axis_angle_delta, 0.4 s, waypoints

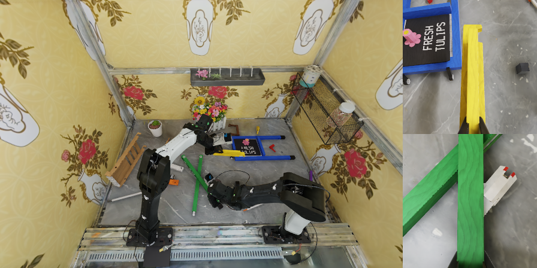R 188 21 20, 42 40 -81, 59 -80 -9, 19. L 358 -33 170, 1 -67 -74, -100 6 -7, 10. Camera -140 64 889, 65 0 -76, -1 -100 -1

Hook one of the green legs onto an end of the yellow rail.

right position: 0.0 -0.1 2.0; rotation: 0.03 -0.08 -1.00 0.4; gripper: 0.0
left gripper: 0.0
